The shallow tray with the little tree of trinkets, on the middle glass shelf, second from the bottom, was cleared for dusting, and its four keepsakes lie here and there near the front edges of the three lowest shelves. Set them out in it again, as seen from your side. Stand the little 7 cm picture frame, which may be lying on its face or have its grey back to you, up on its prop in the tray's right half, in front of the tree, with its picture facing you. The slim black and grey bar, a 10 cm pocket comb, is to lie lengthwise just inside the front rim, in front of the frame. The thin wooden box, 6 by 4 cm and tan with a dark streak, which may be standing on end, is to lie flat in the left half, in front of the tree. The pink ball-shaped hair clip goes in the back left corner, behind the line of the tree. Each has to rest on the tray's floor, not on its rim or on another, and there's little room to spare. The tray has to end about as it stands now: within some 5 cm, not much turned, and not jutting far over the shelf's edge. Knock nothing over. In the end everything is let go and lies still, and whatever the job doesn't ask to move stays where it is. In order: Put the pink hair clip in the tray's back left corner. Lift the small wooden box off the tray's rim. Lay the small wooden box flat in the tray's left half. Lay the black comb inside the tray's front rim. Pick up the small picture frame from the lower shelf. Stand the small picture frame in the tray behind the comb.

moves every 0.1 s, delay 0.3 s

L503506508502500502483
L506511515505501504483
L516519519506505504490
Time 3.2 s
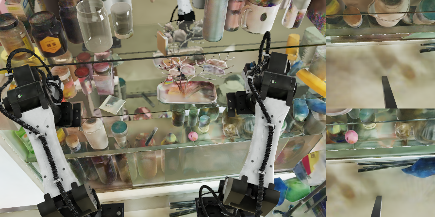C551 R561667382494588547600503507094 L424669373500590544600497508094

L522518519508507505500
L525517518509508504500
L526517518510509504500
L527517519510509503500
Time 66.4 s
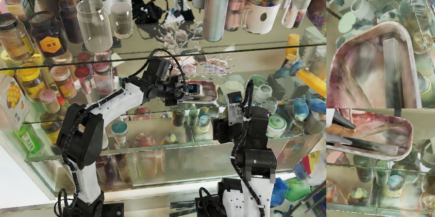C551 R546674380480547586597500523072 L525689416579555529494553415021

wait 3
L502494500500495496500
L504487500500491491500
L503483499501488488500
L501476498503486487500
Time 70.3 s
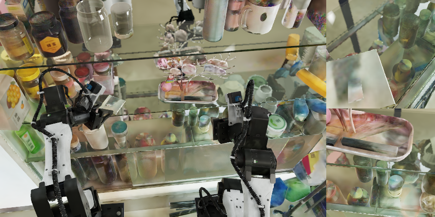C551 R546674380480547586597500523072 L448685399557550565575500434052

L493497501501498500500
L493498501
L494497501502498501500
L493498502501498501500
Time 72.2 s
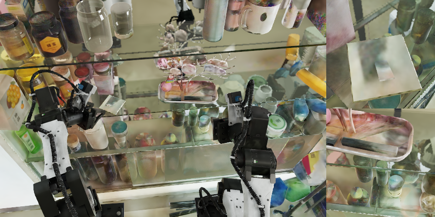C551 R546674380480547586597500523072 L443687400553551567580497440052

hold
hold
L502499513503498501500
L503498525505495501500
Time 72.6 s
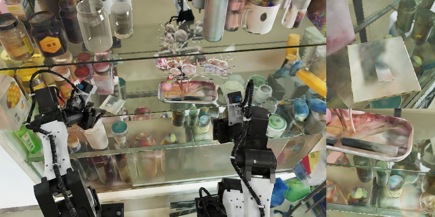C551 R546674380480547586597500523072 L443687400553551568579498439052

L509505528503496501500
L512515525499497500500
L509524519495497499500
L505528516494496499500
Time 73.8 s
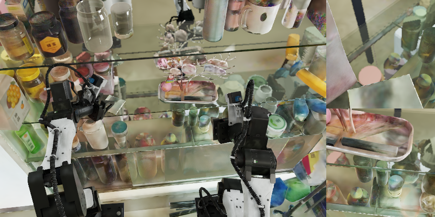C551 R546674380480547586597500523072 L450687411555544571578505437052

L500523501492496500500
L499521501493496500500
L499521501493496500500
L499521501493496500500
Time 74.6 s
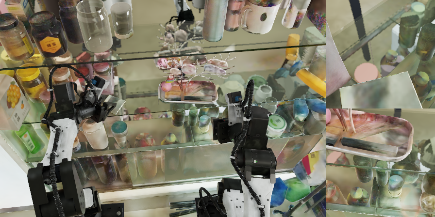C551 R546674380480547586597500523072 L451692411554547569578502437052

L500500500500500500471
L501500500500500500491
L501500499500500500493
L501500499500500500494
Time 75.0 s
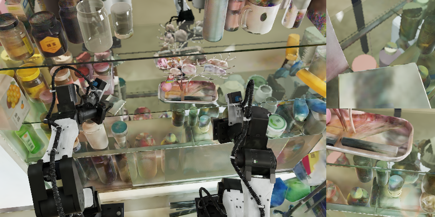C551 R546674380480547586597500523072 L450694411553550569579500439014

L501500499499500500494
hold
hold
hold
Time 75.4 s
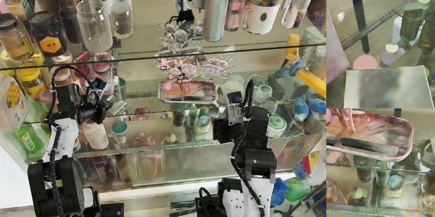C551 R546674380480547586597500523072 L450694411553550569579500439013

hold
R493497501502498507521 L500491490497502499490
R486494503504495514521 L500482481495504498490
R481493503505493518511 L502484466493505497490
R478495502504492519500 L504487454494506496490
R475495499504490519500 L505490449496507495490
R474493497504489520500 L506477461501503490490
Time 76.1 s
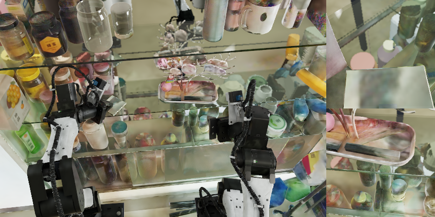C551 R545672381477544587597505523092 L451694410553552567579497439013

R473492496504488522500 L507467473504499485490
R476494496503489519500 L507467484506498485490
R477494495503489519500 L520470489503503482490
R478492494503489519500 L533474492500508480490
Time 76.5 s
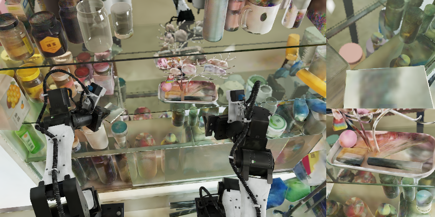C551 R539670382463535586593522531092 L450688398556551566579492439013

R480493493502490518500 L534477495499509481490
R479491492502489519500 L539473495501511479490
R478490491502487521500 L539468495501510478490
R482493492501489517500 L530471496503509482490
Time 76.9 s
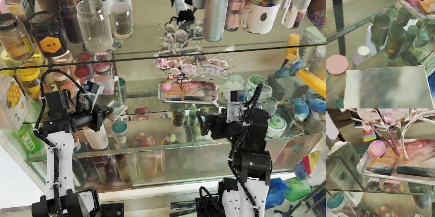C551 R534668382451525584585536538092 L457682395564543564576479438013

R481490490501487518500 L531466494504509481490
R480487488501486520500 L533464493504510479490
R479486486501484522500 L539462489503512476490
R479484485501483522500 L538459489503512474490
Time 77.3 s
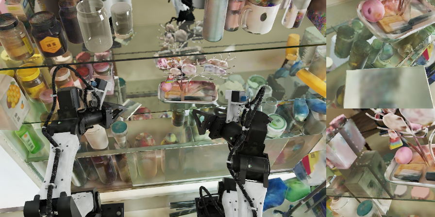C551 R529665381441515579574549546092 L467678395574534558567463435013

R481481483502481522500 L533461492502509473490
R482479481503480521500 L530463495501507473490
R486485483502480520500 L528461494500508474490
R489490486501481518500 L526459493500508474490
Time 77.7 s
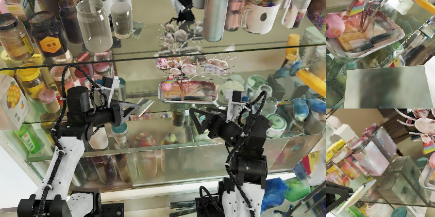C551 R524661378430500571556562555092 L480673392585519548550446432013

R494495487500484515500 L523460493500508474490
R496496487500486513500 L522462491499507474490
R499496488498489514500 L520460490499507474490
R500497491496491514500 L517458490500506475490
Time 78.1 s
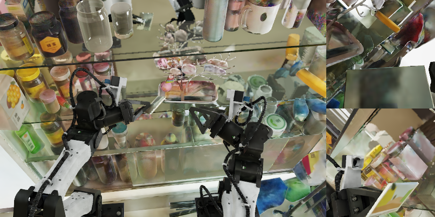C551 R522658376421485559533570563092 L490668389592501538528430434013

R500498492496494511500 L509462494503503479490
R499499493497495508500 L506468495503502482490
R499502495496496506500 L505472495503501484490
R499506500494497505500 L506477494502501486490
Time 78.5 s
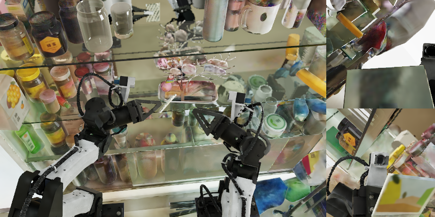C551 R522657374419476553520573565092 L498663386594486530508422439013

R500508502493497504500 L505480495502501488490
R501510504493498503500 L501483499503499490490
R501510505493499503500 L500485501503498493490
R501511506493499503500 L501487500504498494490
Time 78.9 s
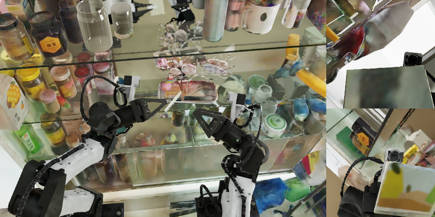C551 R521655372418472549515572567092 L502659383594476525495419441013

R501511506493500502500 L503488499504499495490
R502510506494500502500 L504489500504500496490
R501507504495500502500 L502489502504499496490
R501505503497500502500 L499487502505498496490
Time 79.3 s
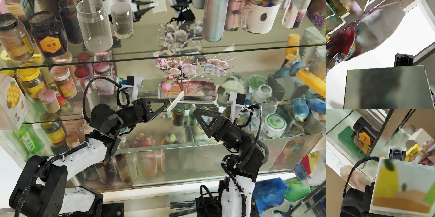C551 R521655372418471549514574566092 L504657382593473523490418443013

R500502502 L497485502506497496490
L496484502507497495490
L496484502507497496490
R501497500 L496484502507497496490
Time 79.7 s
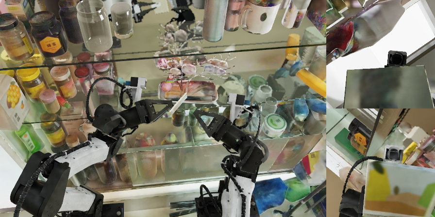C551 R521658373418473550512577563092 L506659382594473522489417445013

R501497499 L497486502506497496490
R501497499 L497488502505497497490
R501497499 L498491502504498498490
R501498500 L499494502
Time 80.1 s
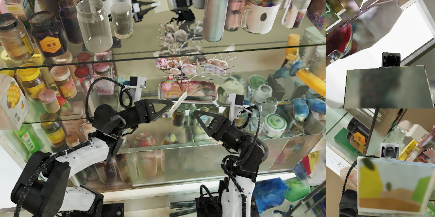C551 R521658373418473550511578562092 L506657382593471521488418443013

R500498499 L499497502
hold
L500502501
hold
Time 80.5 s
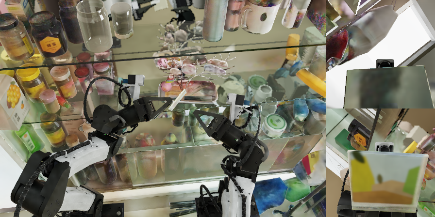C551 R521658373418472550511578562092 L505654382592468522487421440013

hold
R501504506498502499500
R501507512496503499500
R498507514495503498500
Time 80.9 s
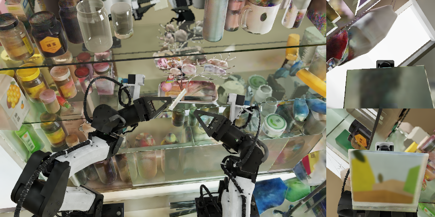C551 R521657373418472550512577562092 L505654382592468522487421440013

R495503514496503497500
R491497513497502496500
R488494513498502495500
R483491509498498495500
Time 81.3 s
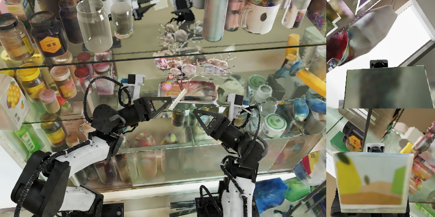C551 R521660376419474552513580559092 L505654382592468522487422439013

R480489506497494496500
R487493505497496497500
R494495504499499498500
R499497503
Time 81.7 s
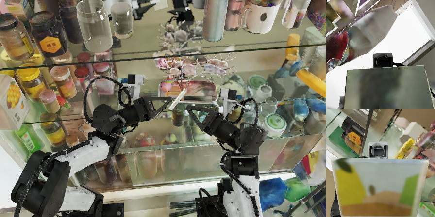C551 R516657376416477549513579559093 L505654382592468522487422439013

R499495501
R498495499
R498495499
R495493506502501499500
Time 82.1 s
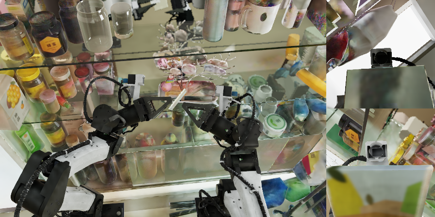C551 R514657378415479549513581557093 L505654382592468522487422439013

R493492512502504499500
R494494513502505500500
R495495510502504500500
R495496506502502500500
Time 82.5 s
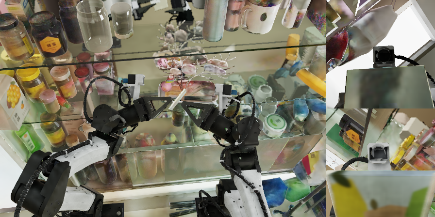C551 R512655379415479548513580559093 L505654382592468522487422439013

R493495502
R492494500501499500500
R493494500501498500500
R495495500
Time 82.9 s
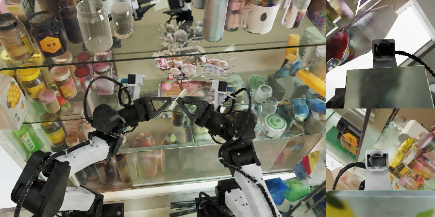C551 R510655381415479549514580559093 L505655382592468522487421440013

R497499501
R498500500499499500500
hold
hold
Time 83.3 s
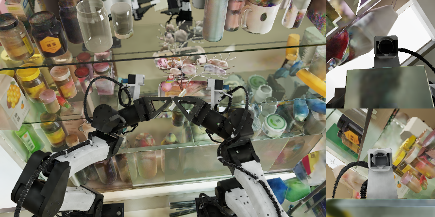C551 R508654381415480548514580558093 L505655382592468522487421440013

R500499500500500500470
R500498499501499500470
R500498499501499500484
R500497499501499500492
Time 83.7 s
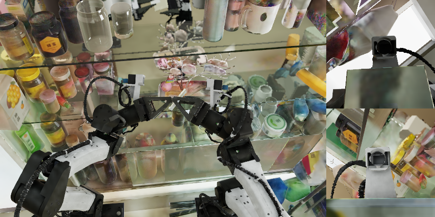C551 R508655381415480548514581558085 L505655382592468522487421440013

R500498499501499500492
R500498499501499500492
R499498498
R499498498
R500498498
R500498498
R500498498
R500498499
R500498499
R500498499
R500498499
R500498498
R500498498
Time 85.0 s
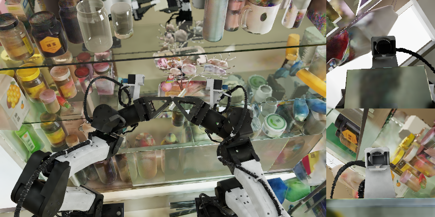C551 R507655381414481548514581557071 L505655382592468522487421440013

R500498499
R500498499
R500498499
R500498498
R500498499
R500498499
R500498499
R500498499
R500498499
R500498499
R500498499
R500498499
R500498499
R500498499
R500498499 L500500500499500500514
R500498499 L500500500499500500514
L500500500499500500512
R501502502
R501502502
R501502502
R501502502 L489502490501503500500
